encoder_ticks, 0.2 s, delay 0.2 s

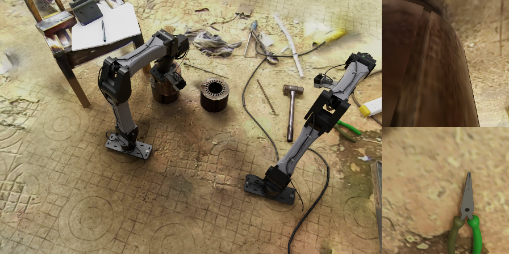R joints -22 127 129 -90 1 -87, 398 -471 154, 1 -1 -100, 91 -42 2, 58. L joints -22 93 87 -86 -17 83, 272 257 182, 7 30 -95, -96 27 2, 37. Camera -460 -131 1135, 49 16 -86, 32 -95 0
1797,3491,3515,1021,2059,1055,58,1795,3101,3033,1065,1856,2997,37

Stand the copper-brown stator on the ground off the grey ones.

1797,3491,3515,1021,2059,1055,57,1768,3120,3055,1080,1896,2961,0
